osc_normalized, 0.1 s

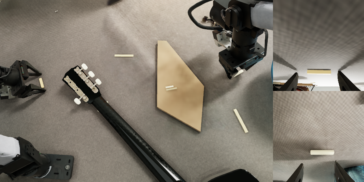R 302 -182 36, -20 -11 -97, 51 -86 -1, 51. L 273 467 16, 19 -41 -89, 90 44 -2, 65. Camera 8 -6 706, 32 17 -93, 7 -98 -16

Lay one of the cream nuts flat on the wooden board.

[0.000, 0.000, 0.000, 0.000, 0.000, 0.000, -0.12, 0.009, 0.003, 0.025, 0.007, -0.021, -0.002, -0.44]
